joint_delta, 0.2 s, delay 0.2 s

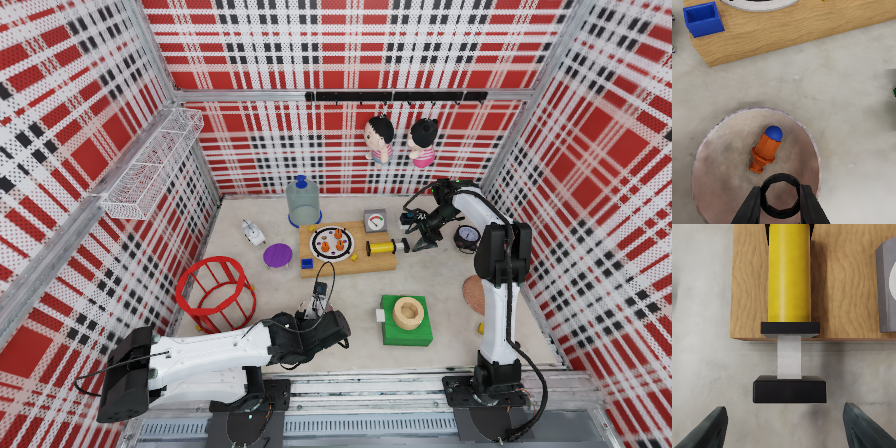R joints 4 130 117 -77 -32 -93, 433 -187 100, -5 52 -85, 99 11 0, 75. L joints -72 58 35 -40 -36 -50, 164 122 109, 66 -16 -73, -23 -97 2, 26. Camera -140 91 837, 66 -2 -75, -2 -100 1

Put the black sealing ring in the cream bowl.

R500500500500500500501 L500543418624476498490
